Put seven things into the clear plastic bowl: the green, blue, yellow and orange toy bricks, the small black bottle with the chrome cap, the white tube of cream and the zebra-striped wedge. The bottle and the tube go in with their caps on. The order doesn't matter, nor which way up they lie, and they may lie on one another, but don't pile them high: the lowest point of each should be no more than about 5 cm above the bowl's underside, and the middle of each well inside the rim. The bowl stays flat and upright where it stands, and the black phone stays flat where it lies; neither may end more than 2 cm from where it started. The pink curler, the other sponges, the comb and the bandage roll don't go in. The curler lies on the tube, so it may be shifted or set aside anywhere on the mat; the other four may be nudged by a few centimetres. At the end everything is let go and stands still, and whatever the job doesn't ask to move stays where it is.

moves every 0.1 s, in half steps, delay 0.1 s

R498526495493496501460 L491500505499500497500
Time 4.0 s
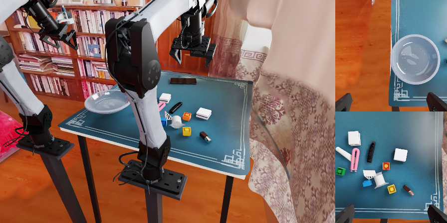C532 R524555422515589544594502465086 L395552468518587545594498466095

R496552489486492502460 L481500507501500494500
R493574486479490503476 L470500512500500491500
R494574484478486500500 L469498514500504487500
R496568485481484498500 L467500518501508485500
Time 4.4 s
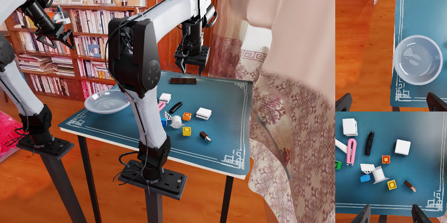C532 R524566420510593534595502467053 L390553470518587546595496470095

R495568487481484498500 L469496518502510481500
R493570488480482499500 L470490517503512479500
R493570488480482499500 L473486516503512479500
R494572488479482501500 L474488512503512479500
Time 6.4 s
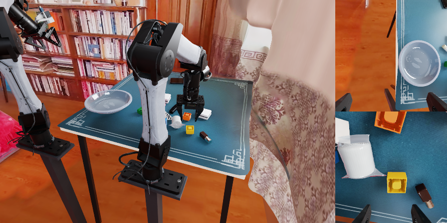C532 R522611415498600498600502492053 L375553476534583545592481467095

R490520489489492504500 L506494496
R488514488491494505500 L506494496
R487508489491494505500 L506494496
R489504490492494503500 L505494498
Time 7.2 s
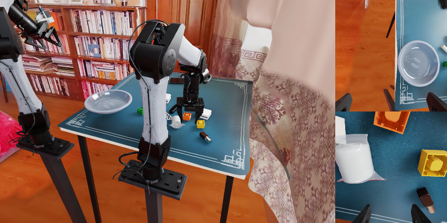C532 R522613415498600496600502494053 L376553476534583545592480467095

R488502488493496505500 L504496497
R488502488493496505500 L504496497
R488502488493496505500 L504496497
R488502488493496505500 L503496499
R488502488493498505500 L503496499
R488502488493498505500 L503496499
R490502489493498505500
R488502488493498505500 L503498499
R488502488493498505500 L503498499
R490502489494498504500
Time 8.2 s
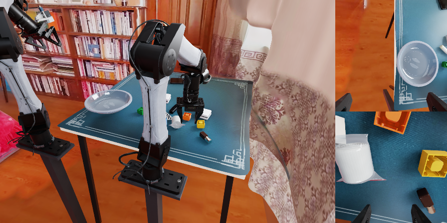C532 R522613415498600496600502494053 L376553476535582545592479466095

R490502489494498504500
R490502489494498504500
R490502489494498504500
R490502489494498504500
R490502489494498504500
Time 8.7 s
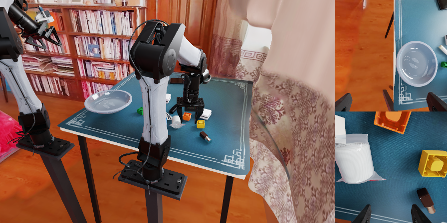C532 R522613414498600495600502495053 L376553476536582545592478466095

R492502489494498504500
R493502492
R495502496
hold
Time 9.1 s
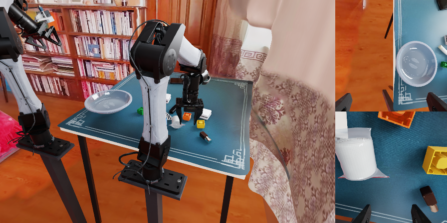C532 R521614413496600493600503495053 L376552476536582545592478466095

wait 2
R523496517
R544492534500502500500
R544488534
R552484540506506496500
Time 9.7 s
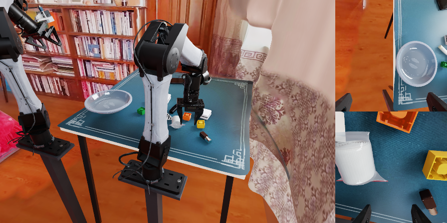C532 R524614417495599491600505496053 L376552476536582545592478466095

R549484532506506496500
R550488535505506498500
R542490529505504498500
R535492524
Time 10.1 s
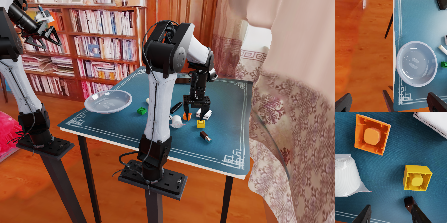C532 R530614421495600492600504494053 L376552476536582545592478466095

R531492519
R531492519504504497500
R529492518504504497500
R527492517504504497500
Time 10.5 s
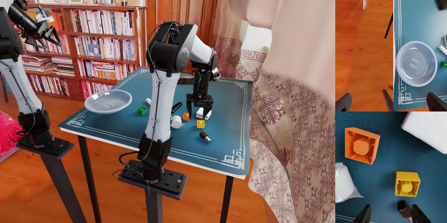C532 R533614424495600492600504494053 L376552476536582545592478466095

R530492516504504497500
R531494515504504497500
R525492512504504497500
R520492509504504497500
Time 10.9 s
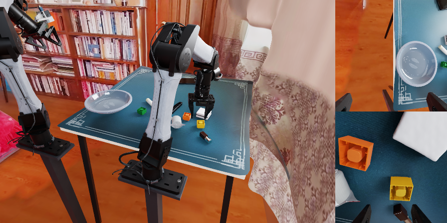C532 R534615425495600492600504493053 L376552476536582545592478466095

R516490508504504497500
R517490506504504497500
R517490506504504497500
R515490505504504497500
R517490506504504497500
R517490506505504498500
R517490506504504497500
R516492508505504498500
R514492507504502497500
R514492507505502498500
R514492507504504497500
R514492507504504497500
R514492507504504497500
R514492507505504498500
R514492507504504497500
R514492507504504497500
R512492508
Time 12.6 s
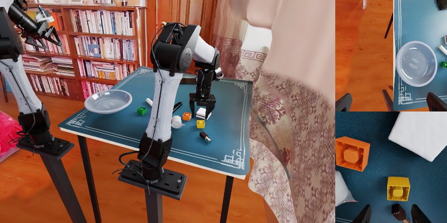C532 R535614425495600492600504493053 L376552476536582545592478466095

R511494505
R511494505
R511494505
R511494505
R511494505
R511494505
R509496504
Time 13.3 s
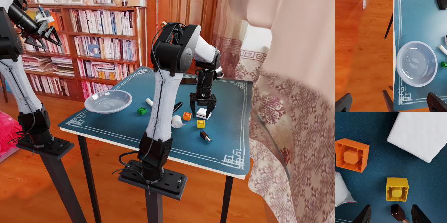C532 R536614426496600493600504493053 L376552476536582545592478466095

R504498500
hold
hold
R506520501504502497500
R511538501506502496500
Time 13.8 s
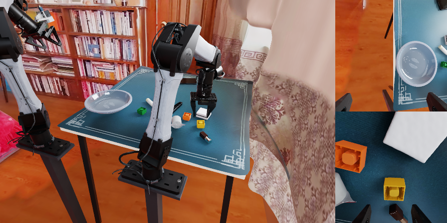C532 R537614426496600494600503492053 L376552476536582545592478466095

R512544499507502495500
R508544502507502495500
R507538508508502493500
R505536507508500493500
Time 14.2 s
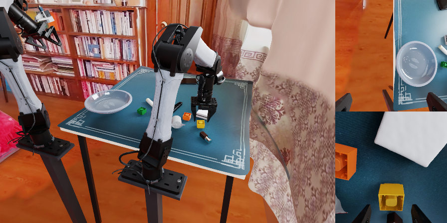C532 R538620425498600496600502491053 L376552476536582545592478466095

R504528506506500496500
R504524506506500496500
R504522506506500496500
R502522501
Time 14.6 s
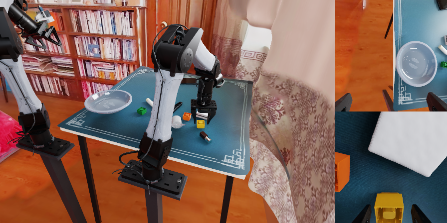C532 R538623426499600498600500491053 L376552476536582545592478466095

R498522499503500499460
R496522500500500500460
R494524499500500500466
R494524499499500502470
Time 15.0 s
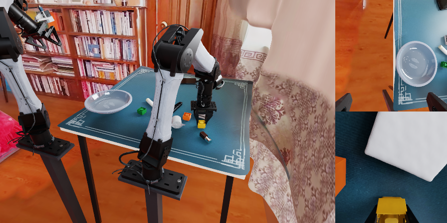C532 R538624426500600499600500491031 L376552476536582545592478466095

R495524497499500502470
R493522497499500502470
R493522497
R493522497
R493522497
R493522497
R493522497
R493522497
R493522497
R493486497
R493450497
R492422498
R492398503500504500490
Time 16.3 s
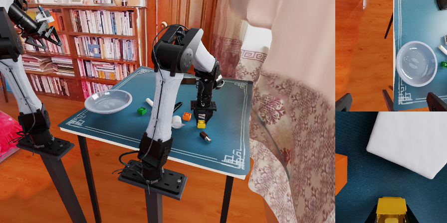C532 R538620426499600497600501490031 L376552476536582545592478466095

R477394507503506499490
R460396505503510499490
R434414513501510498490
R420428519500510500490
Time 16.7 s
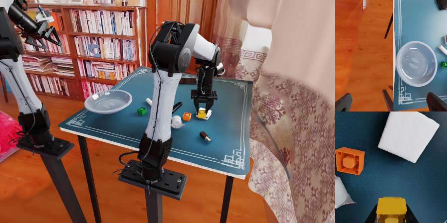C532 R533608429499600498599501487031 L376552476536582545592478466095

R414448523500512500490
R414458523503514499490
R415466526504516497490
R416468528506516496490
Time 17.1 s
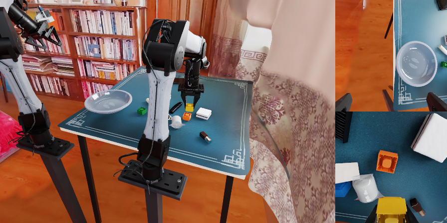C532 R521605433499600495599501485031 L376552476536582545592478466095

R417472529506518496490
R419472530506518496490
R418472532508518497490
R419472535508518497490
